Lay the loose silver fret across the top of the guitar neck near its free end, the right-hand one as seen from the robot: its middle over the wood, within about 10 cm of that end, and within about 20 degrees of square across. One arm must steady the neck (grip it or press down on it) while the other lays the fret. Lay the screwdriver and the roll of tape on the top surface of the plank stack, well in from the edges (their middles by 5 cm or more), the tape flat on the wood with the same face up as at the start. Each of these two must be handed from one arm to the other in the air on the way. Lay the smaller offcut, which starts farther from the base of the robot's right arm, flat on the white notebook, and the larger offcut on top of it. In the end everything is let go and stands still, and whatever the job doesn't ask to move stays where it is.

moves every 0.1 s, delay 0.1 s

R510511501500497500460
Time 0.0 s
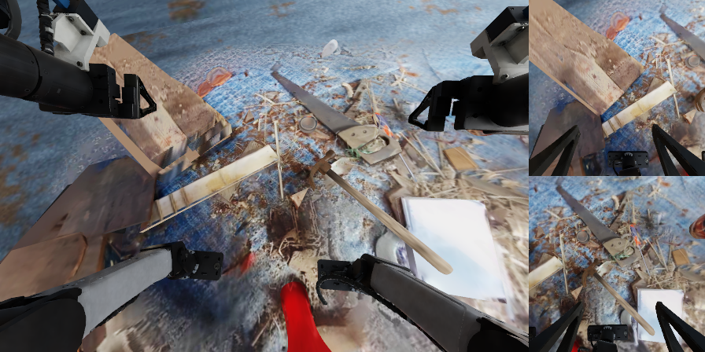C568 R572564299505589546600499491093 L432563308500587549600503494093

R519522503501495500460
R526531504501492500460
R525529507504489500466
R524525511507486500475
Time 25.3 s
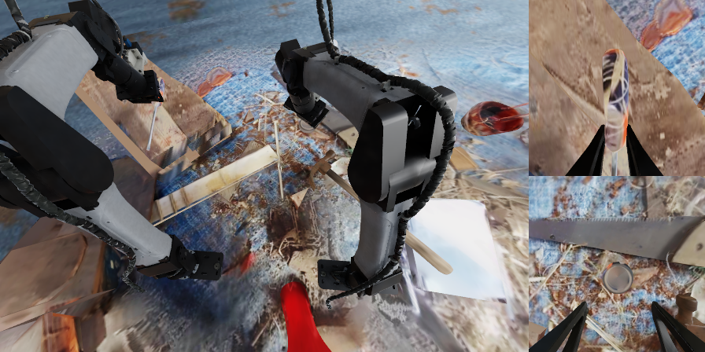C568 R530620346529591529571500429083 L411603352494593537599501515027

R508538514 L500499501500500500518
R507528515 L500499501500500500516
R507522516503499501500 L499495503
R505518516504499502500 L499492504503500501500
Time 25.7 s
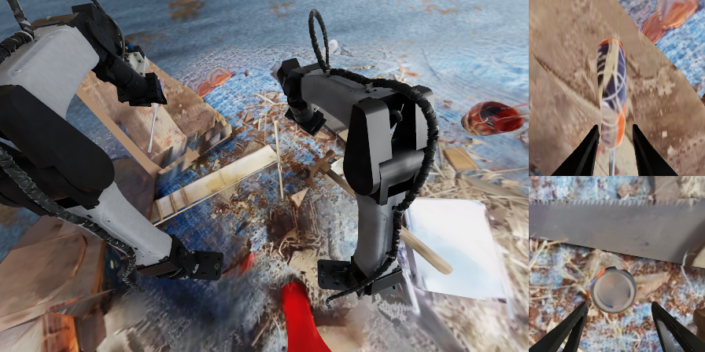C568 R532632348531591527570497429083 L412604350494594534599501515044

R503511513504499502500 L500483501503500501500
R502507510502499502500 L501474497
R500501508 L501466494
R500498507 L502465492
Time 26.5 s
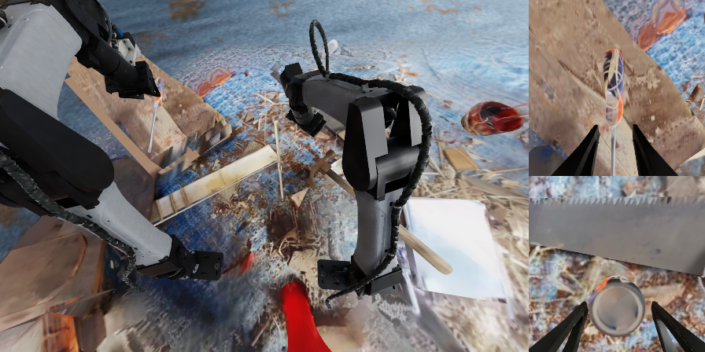C568 R533635350530591528571499429083 L412596349494594533599501515044

R498498503 L502473493504500501500
R498498503 L502474494504500501500
R499498502 L502474494504500501500
R499498502 L502473495505500501500
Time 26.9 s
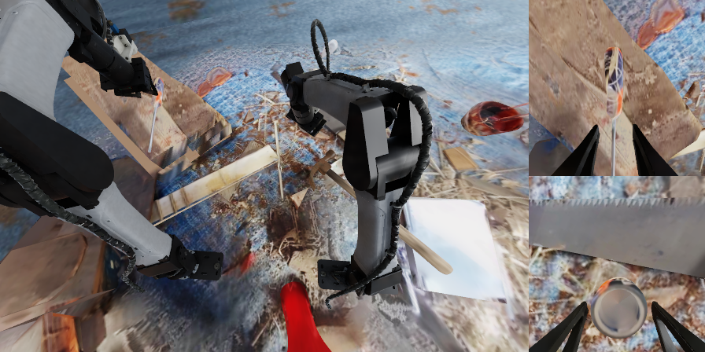C568 R533635351528591529571500430083 L412592347495595532599500515044

L501475495505500501500
R500499500501500500460 L501478496505500501500
R500500499500500499460 L501480497505500501500
R500500499500500499460 L501481498505500501500
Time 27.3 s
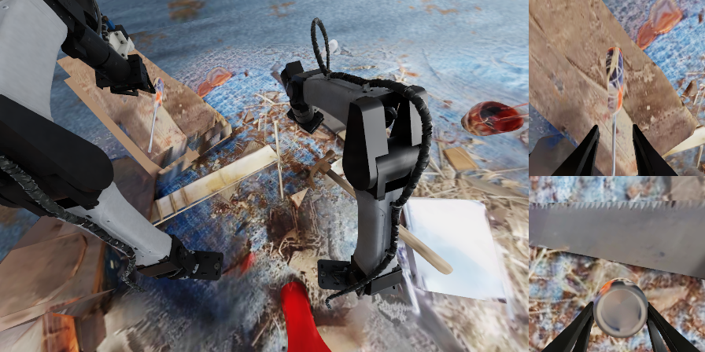C568 R533635351528591530571501430063 L412591346495595532599500516044

R501500498500500499460 L501481498505501501500
R501500498500500499460 L501481499505501502500
R501500498500500499460 L501483499505500501500
L501489500504500501500
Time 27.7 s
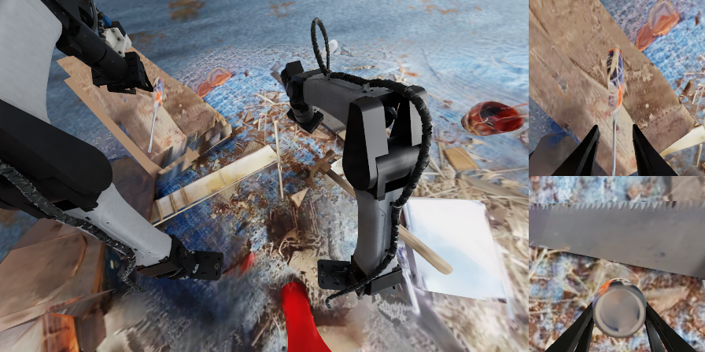C568 R533635351528591530571501430060 L412588346494594534599501515044

R502501498 L501497501
R502500499 L501502502
R502500499 L500505503
L501505502
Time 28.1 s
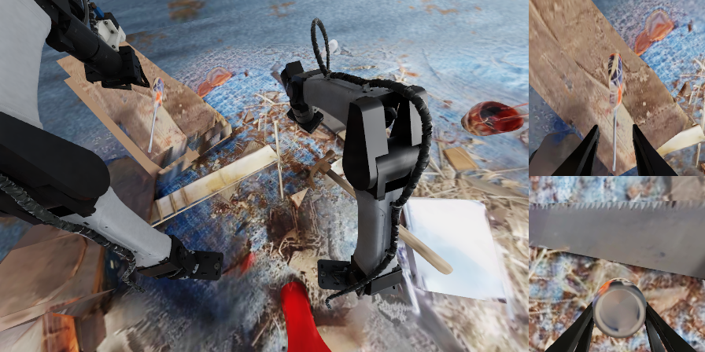C568 R533635351528591530571501430060 L412584345493593537599501515044

L501505502
L501506501
L501506500
L501505500
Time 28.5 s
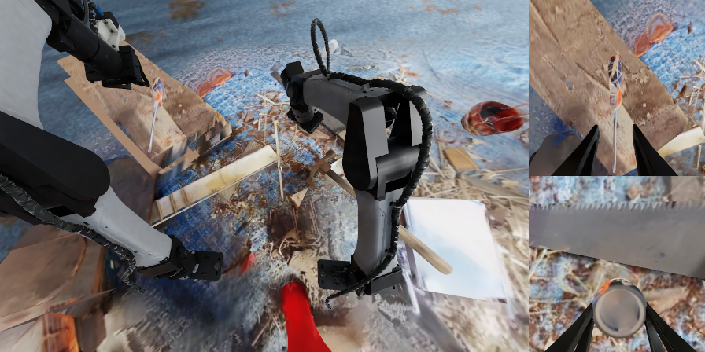C568 R533635351528591530571501430060 L412585346493593537599501515044

L500503500
L500502500
L500502500
L500502500
L500502500
L500502500
L500502500
L499502500
L500502500
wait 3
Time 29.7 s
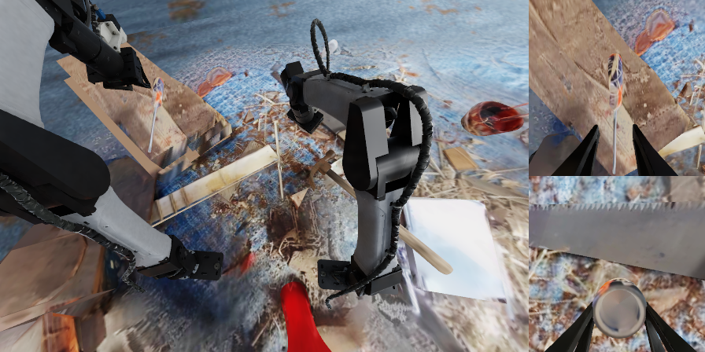C568 R533635351529591530571501430060 L412586346493593537599501515044

hold
R498486498 L510500494499504496500
R496472496 L521500489499508491500
R493459491502496501490 L530500484499511487500
R489447490505491501490 L537496480500514485500
R484448489510484502490 L540488478502515484500
R480457487512479503490 L542482478504516484500
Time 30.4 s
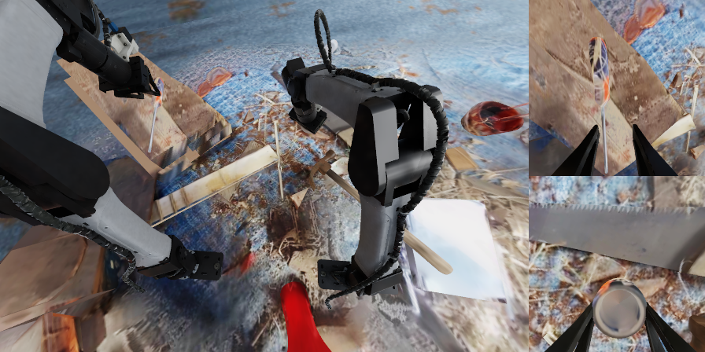C568 R533626346529591530575498434060 L419590342508594532599489508044

R479470487513475503490 L543482478504516484500
R477475493514474504490 L544485478504517483500
R474474498516473505490 L545487478503517483500
R471471501517472507490 L545487478503517483500
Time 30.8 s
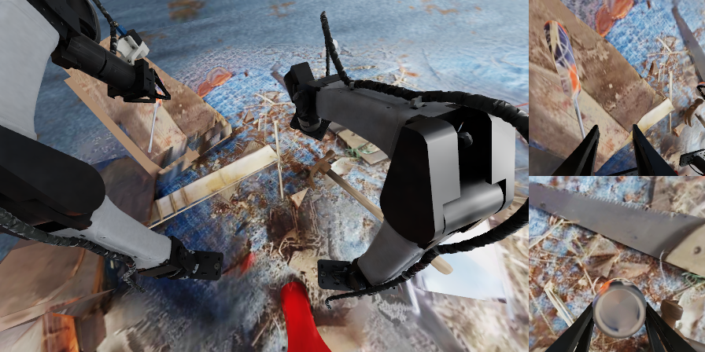C568 R532622336522589540588499452060 L429588336526592530596474496044

R469468500518471507490 L545486478503517482500
R469468500518470507490 L545485477504517482500
R468468499518470507490 L544484476504517482500
R468467499517470507490 L545484475504517482500
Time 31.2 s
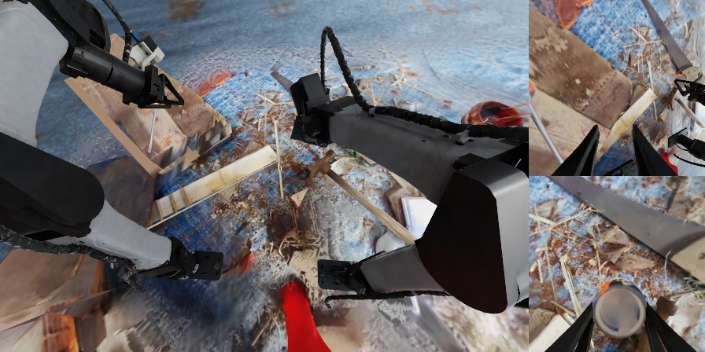C568 R528619329509585551597504476060 L440588332543587525590460483044

R468467498517470507490 L545483475504516481500
R467466496517470507490 L545484475503516481500
R467467494517469507490 L544484475503516481500
R467466493517469507490 L543483475504516481500
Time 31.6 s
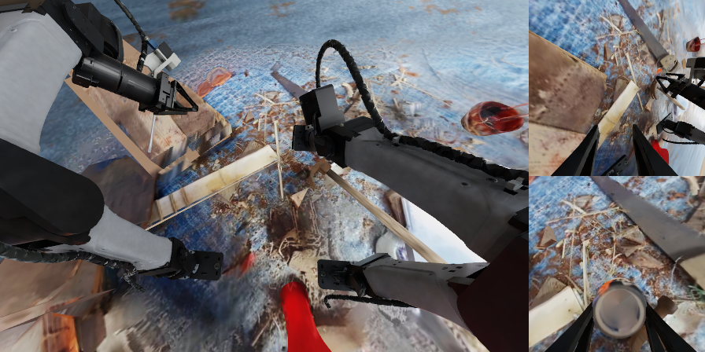C568 R524615324494581558600506502060 L451588326559579518580447472044

R467466493517469507490 L543483474504516480500
R468465492517469507490 L542481474504515480500
R468465491517469508490 L543481474503515480500
R469465490517469508490 L543481473503515480500
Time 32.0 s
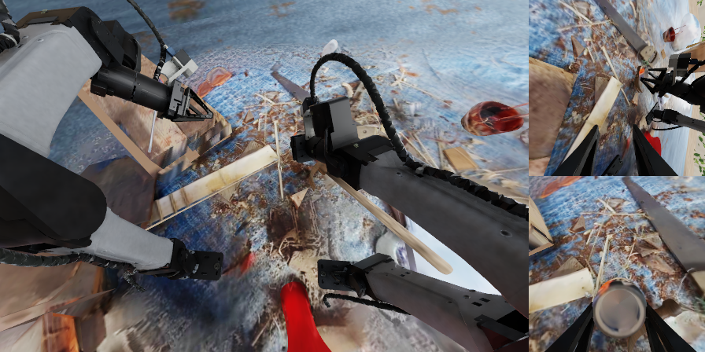C568 R520612318479576561597507525060 L460588321570571510568437464044

R470465488517468507490 L544482472501515480500
R472465488517468507490 L545483471500514480500
R473465488517469507490 L544485473496512483500
R473467488516472507490 L539488476494509486500
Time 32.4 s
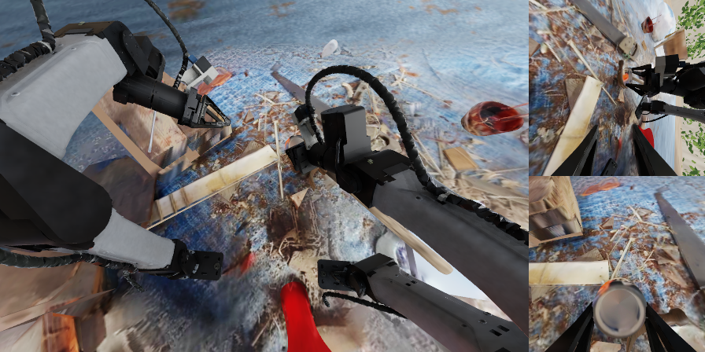C568 R515607311459570559585505553060 L474587314581559496551426456044

R476469491514476507490 L531489481493506490500
R477470491513478507490 L525493485491504492500
R480471493512479507490 L521495488490502494500
R481473492511481507490 L519497489490501495500
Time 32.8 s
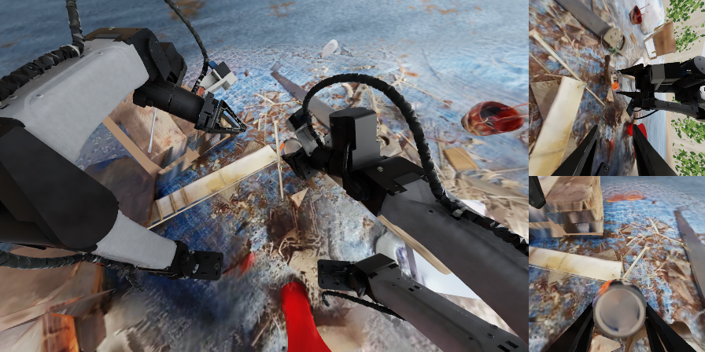C568 R511604308449566555575502567060 L482587310583555488545422456044

R483475493510483507490 L516497490490501496500
R484478494509486506490 L513496492492500496500
R486478494508487506490 L511497493492500496500
R486478494508487506490 L511496494492500497500
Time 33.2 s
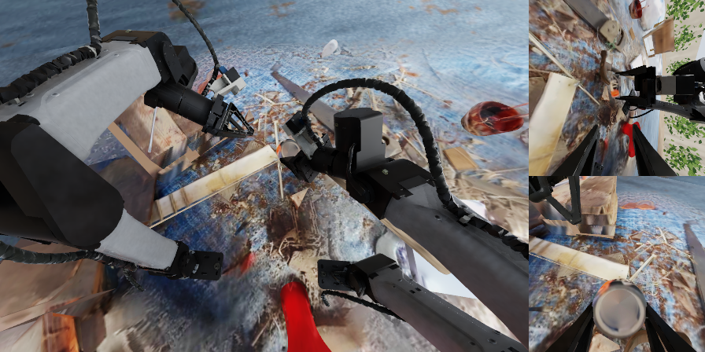C568 R509602305442563552566499575060 L485588309582554483545420461044

R486477493508486506490 L512497494492500498500
R486478492507486506490 L512497494492500498500
R488480494506488506490 L509494495494499498500
R489480497506491506490 L506493497496499497500
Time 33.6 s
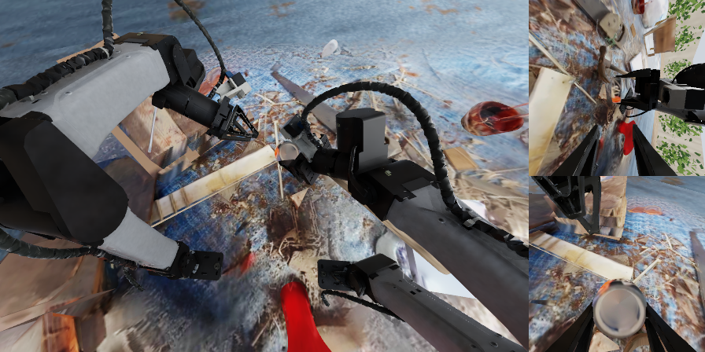C568 R508601303438561548560497580060 L488589307581554480546418466044

R490480499505493507490 L504493498498499497500
R490480500505494507490 L504493498499500497500
R491480501505495507490 L504493498499500497500
R491481501505495506490 L504492498499500496500
